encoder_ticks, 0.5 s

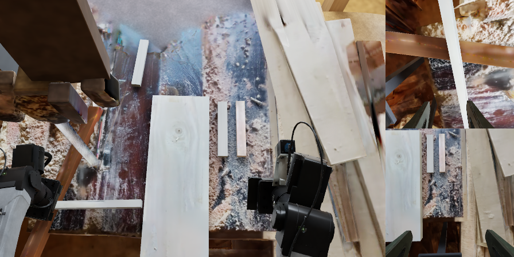R joints -14 77 98 -84 -5 -11, 273 -279 311, 46 -1 -89, -1 -100 1, 92. L joints 9 88 68 -70 -6 -72, 253 289 118, -3 10 -99, 99 -15 -4, 46. Camera 91 -101 1076, 38 1 -92, 3 -100 0
1894,2923,3160,1093,1987,1918,92,2156,3051,2818,1249,1984,1227,46

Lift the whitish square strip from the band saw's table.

1894,2923,3160,1093,1987,1918,92,2145,3093,2809,1299,2042,1109,45
